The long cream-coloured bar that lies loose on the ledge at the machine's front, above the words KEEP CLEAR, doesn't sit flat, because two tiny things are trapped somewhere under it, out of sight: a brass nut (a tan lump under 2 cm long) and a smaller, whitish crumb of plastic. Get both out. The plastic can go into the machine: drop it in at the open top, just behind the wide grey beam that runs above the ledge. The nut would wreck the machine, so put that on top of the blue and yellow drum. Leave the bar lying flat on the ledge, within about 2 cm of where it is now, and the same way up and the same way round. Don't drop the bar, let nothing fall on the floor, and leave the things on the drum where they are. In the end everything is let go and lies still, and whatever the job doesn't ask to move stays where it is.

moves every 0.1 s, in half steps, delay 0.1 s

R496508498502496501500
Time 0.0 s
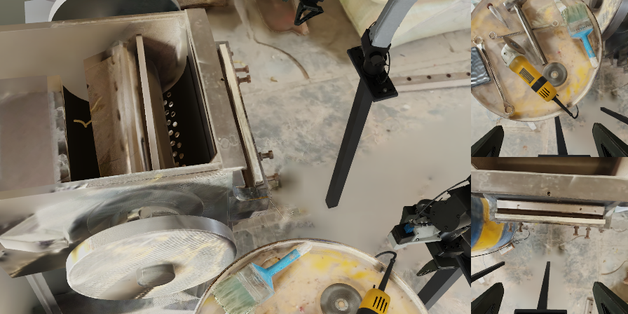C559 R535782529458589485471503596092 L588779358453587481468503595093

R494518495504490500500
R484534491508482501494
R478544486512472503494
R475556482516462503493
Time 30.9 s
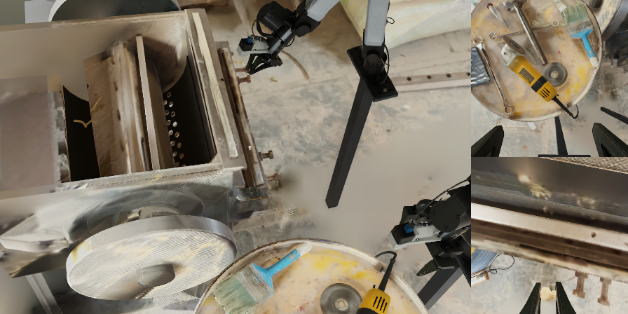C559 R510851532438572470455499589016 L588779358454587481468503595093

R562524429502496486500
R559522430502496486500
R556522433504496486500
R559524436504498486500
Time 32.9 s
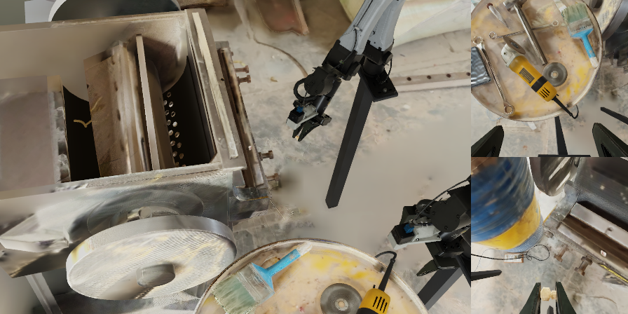C559 R544843466458575449424501565016 L588779358454587481468503595093

R529516439511498496500
R529516439511498496500
R529518439510498498500
R528518436510498498500
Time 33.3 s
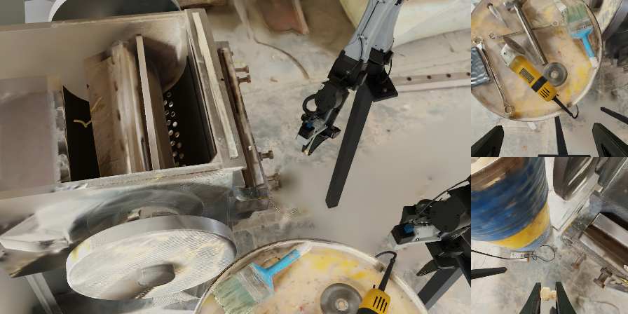C559 R549841453462575446420502559016 L588779358454587481468503595093

R529520439510498498500
R528520436510496498500
R530522437510496498500
R530522437512496499500
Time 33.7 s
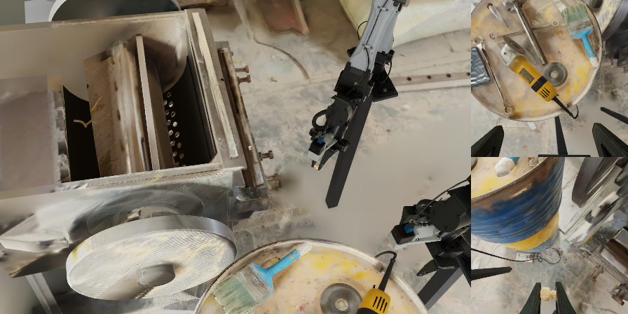C559 R555839440466575444416502553016 L588779358454587481468503595093

R530524437512496499500
R529522434511496500500
R527524433509496500500
R526526433511496500500
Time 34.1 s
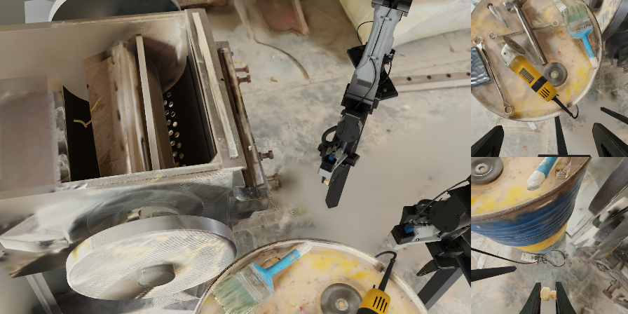C559 R561838427471576442412502547016 L588779358454587481468503595093

R522530431511496500500
R518532429511494500500
R515534428511494500500
R508538427511492500500
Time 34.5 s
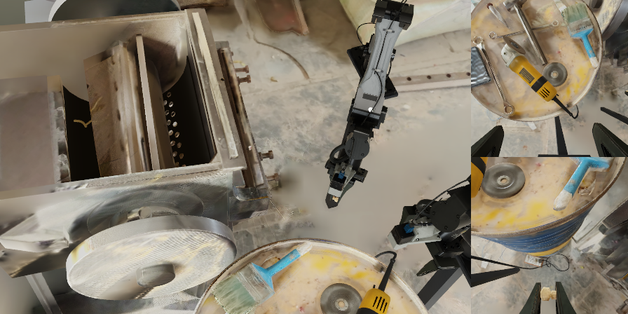C559 R564836413474576441409502542016 L588779358454587481468503595093

R505542424511490500500
R501546424511488500500
R499550423511486500500
R497554424512486499500
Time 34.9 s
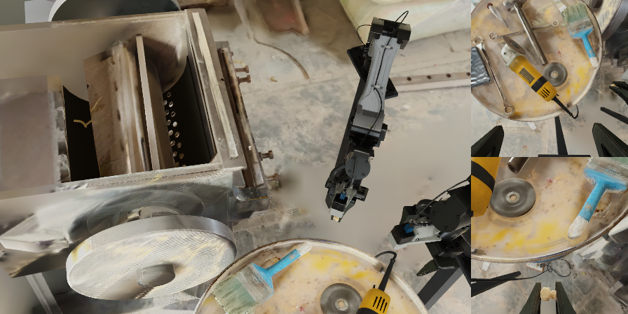C559 R562836399476576440408502538016 L588779358454587481468503595093

R492556424512484499500
R489562425512484499500
R487564431511484500500
R493564456511488500500
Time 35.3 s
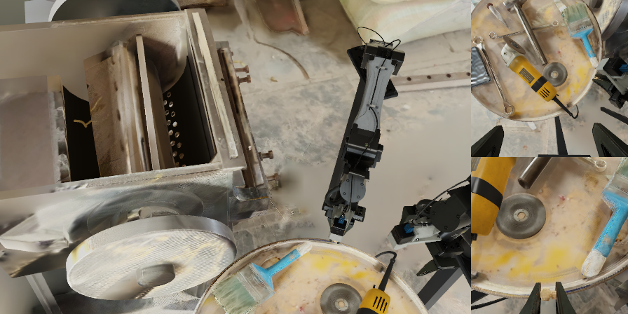C559 R561838385482577439405502531016 L588779358454587481468503595093

R494574469509492500500
R493580477509496500500
R491586481512498499500
R494586493514500498500
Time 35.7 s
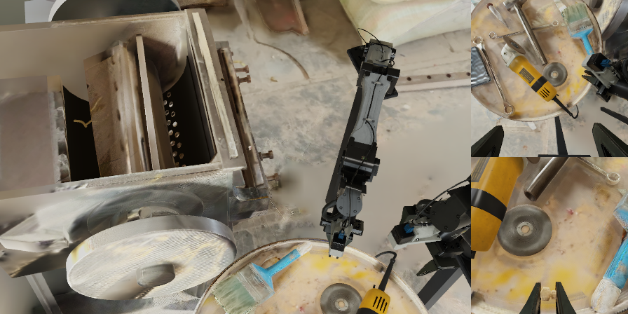C559 R560841379484576437404502527016 L588779358454587481468503595093

R494584499513500499500
R495578502511500500500
R495574502511502500500
R495574502512502499500
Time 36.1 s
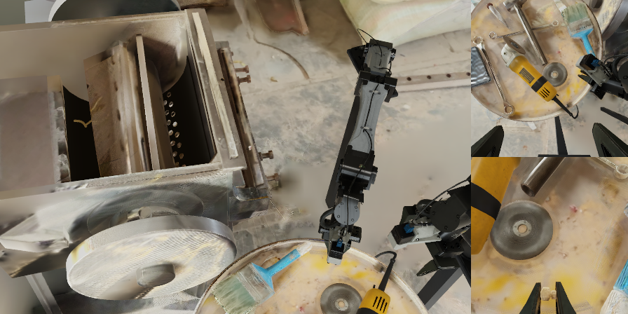C559 R560845377484577438404501526016 L588779358454587481468503595093

R496574505512502499500
R496574509512502499500
R498576510512502499500
R497576512512502499500
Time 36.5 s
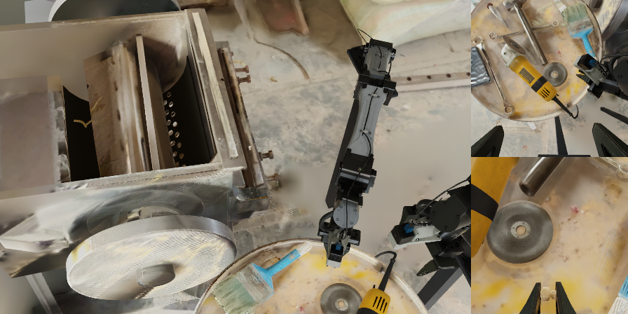C559 R559846376484576437404501526016 L588779358454587481468503595093

R498580514514502498500
R499582517516502498500
R501582518516502498500
R499580517514502498500
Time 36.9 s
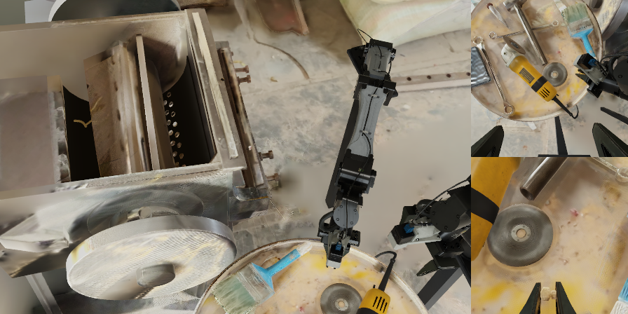C559 R559846376484575436404501526016 L588779358454587481468503595093

R499578517514502498500
R500572520514502498500
R500552515512502499500
R497520507
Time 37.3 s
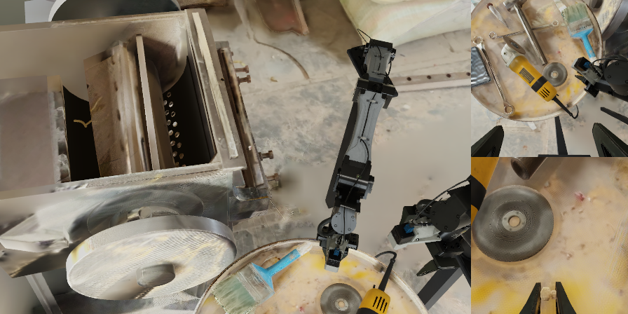C559 R560856378485580441404501527016 L588779358454587481468503595093

R496498500
R496492500
R496494500
R496494500
R496494500
R498494499
R496494498
R496494498
R496494498
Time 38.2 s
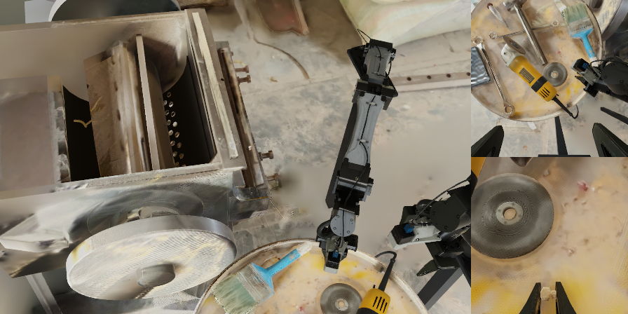C559 R560857378485580442404501527016 L588779358454587481468503595093

R499494497
R499494497
R499494497
R499494497497500501515
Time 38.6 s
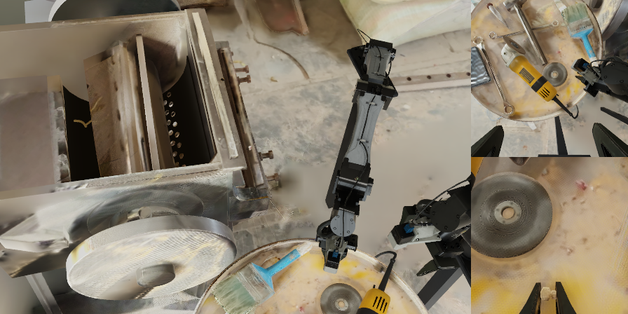C559 R560857378484580442404501527016 L588779358454587481468503595093

R499494497497500501515
R499496497498500499509
hold
hold
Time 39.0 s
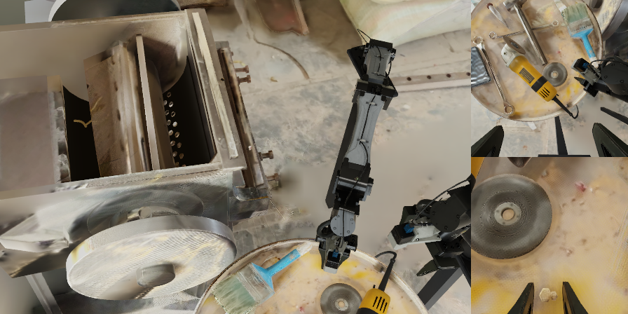C559 R559856378484580442404501527031 L588779358454587481468503595093

hold
R504482502
R504468506
R507440518
R509412528
R516404549497508501500
R518402558493516501500
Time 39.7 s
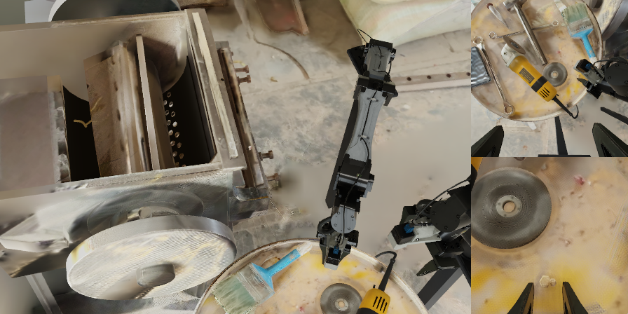C559 R560854382485582444404501527031 L588779358454587481468503595093

R521424571493522501500
R524450579495526502500
R524468585497530501500
R527476587500530500500
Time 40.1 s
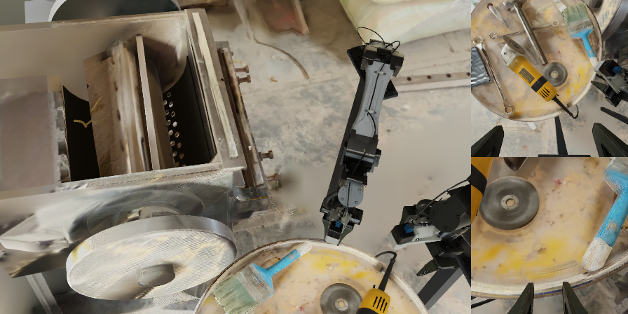C559 R561844395476580444408500539031 L588779358454587481468503595093

R522474584497530501500
R514472583495530502500
R500476583495530502500
R493484584495530502500
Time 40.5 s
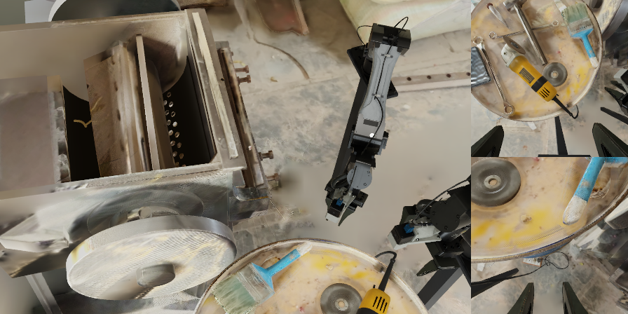C559 R563843408468580448414499551031 L588779358454587481468503595093

R481492581497530501500
R472498582497532501500
R461500579497532503500
R451500581497534503500
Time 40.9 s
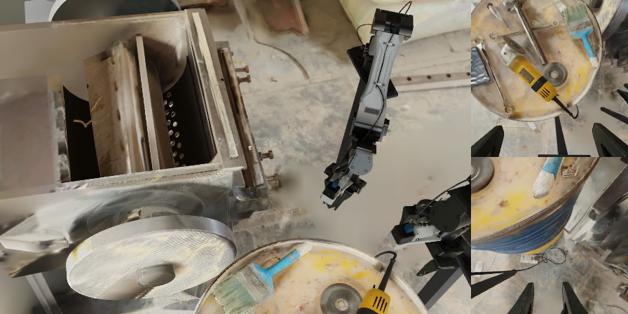C559 R560845420462579453422499562031 L588779358454587481468503595093

R452502579497532503500
R452502577495532502500
R454504578497532503500
R456504579497530503500
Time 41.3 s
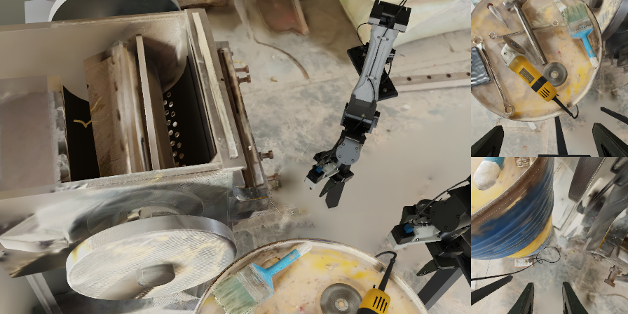C559 R552848431454579459432499574031 L588779358454587481468503595093

R456504579497530503500
R456504579497530503500
R454506578497530503500
R456506579497530503500
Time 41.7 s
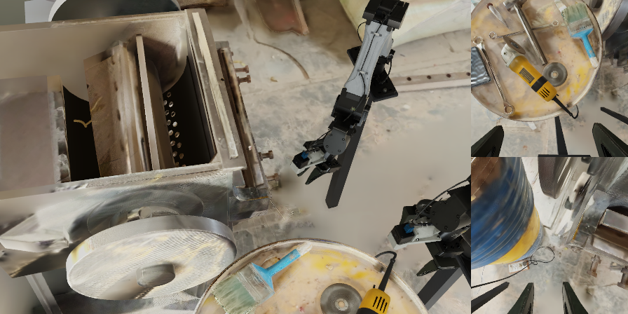C559 R544851443448578466444499583031 L588779358454587481468503595093

R458508580497530503500
R459506578498530504500
R459508578498530504500
R458508575498530504500
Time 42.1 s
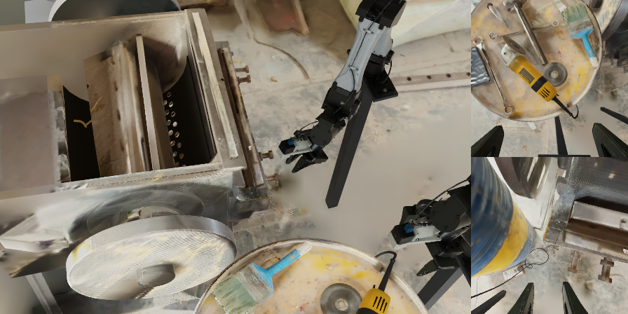C559 R536854454443578474456499590031 L588779358454587481468503595093

R457512577497530503500
R458514575497530503500
R460522576499526502500
R461528572501522503500
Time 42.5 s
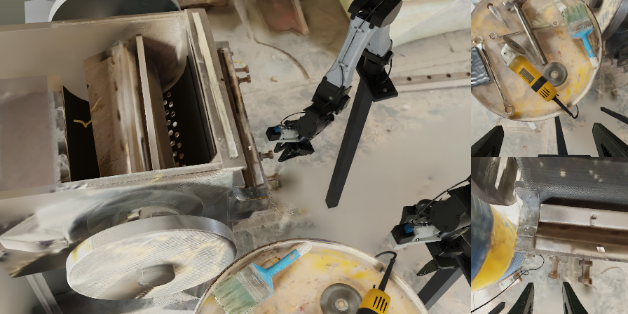C559 R527856464439576480470501595031 L588779358454587481468503595093

R464538571503514499500
R470548568506508496500
R487550553509500495500
R496548540508496492500
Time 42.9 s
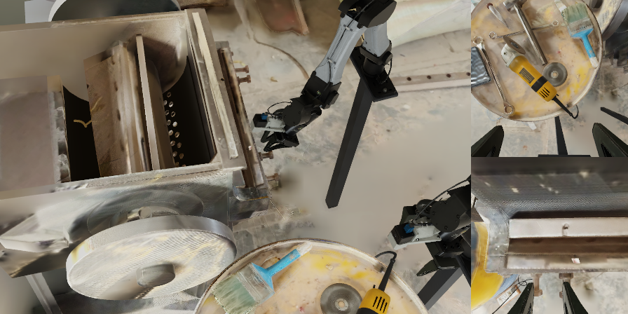C559 R518859474435574485480502598031 L588779358454587481468503595093

R500544530508494492500
R498542530507494494500
R501540527505494494500
R507538523506494492500
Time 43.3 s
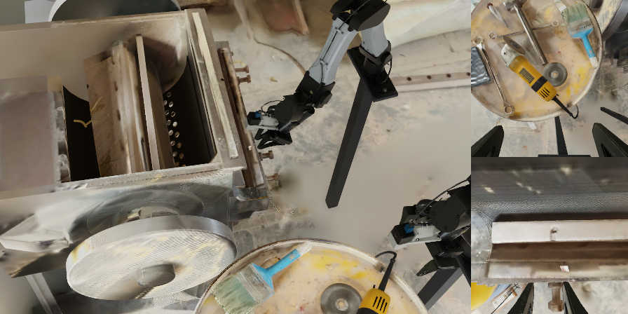C559 R515862477434574485479502598031 L588779358454587481468503595093

R514532517506494492500
R513530515505494494500
R511530514505494494500
R509534519505496494500
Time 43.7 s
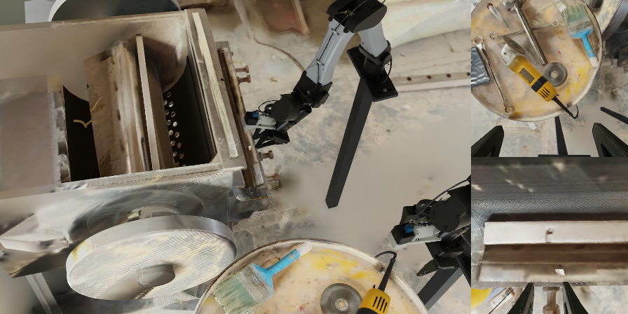C559 R514864478435574485479501598031 L588779358454587481468503595093

R509534519505496494500
R512530516505496494500
R516528514506494492500
R517524510503494493500
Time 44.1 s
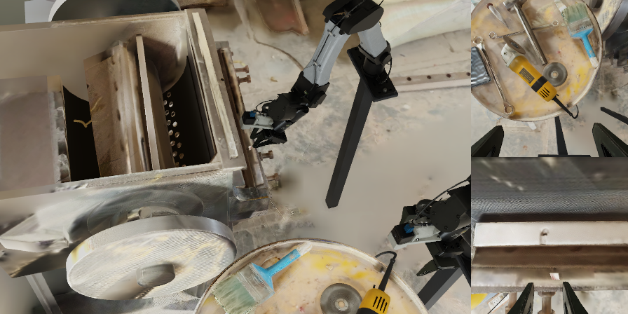C559 R512866480435575485478501598031 L588779358454587481468503595093

R518522508503496493500
R518522508503496493500
R520522509505496494500
R516518507504498495500
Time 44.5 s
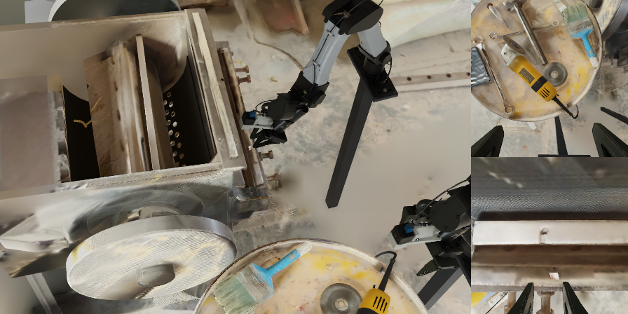C559 R513867481436576485477501597031 L588779358454587481468503595093

R511510505
R504504500
hold
hold
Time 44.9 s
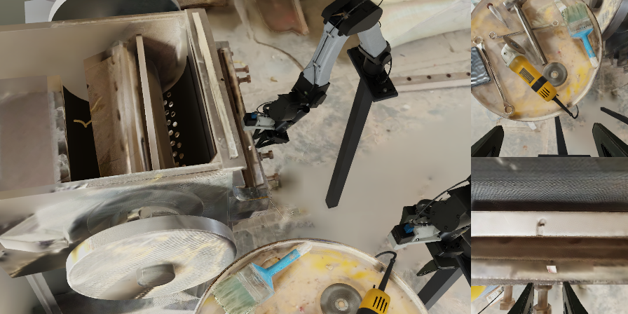C559 R514868482437577485477500597031 L588779358454587481468503595093

hold
R489504500
R478508499
R477506497
R469502495
R463496490495500506500
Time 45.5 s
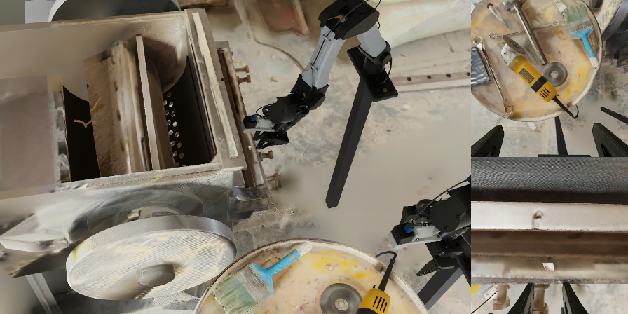C559 R514872483439578487477498597031 L588779358454587481468503595093

R467494490495500506500
R474496490496500505500
R476496489496500505500
R476496489496500505500
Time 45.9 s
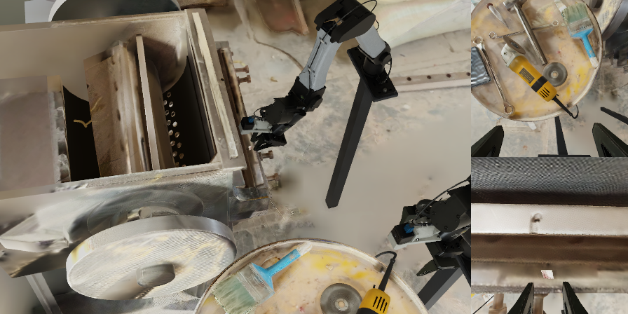C559 R513874482439578486476499597031 L588779358454587481468503595093

R477498492496500505500
R475500491496502505500
R479500493
R483500495
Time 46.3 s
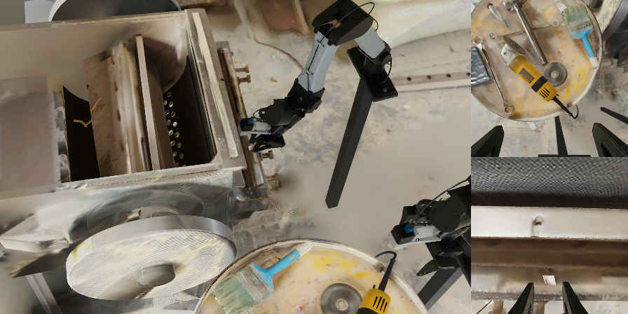C559 R512875481437577485476499597031 L588779358454587481468503595093

R487500499
R487500499
R487500499
R487500499
R491500500
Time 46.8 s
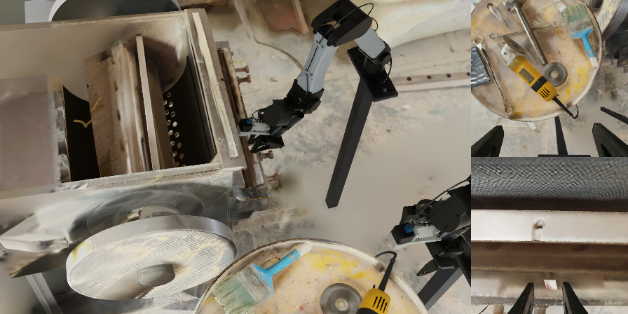C559 R510875481437576485476500597031 L588779358454587481468503595093

R496500500
hold
R498500499500500500495
R500500500500500500495
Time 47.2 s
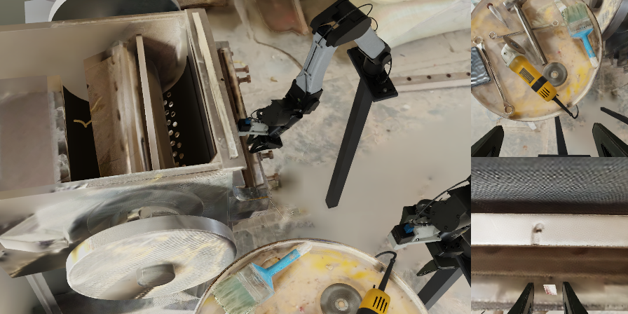C559 R510875481437576485477500597029 L588779358454587481468503595093

R499500502500500500492
R501500503500500500492
R501500503500500500492
R501500503500500500492
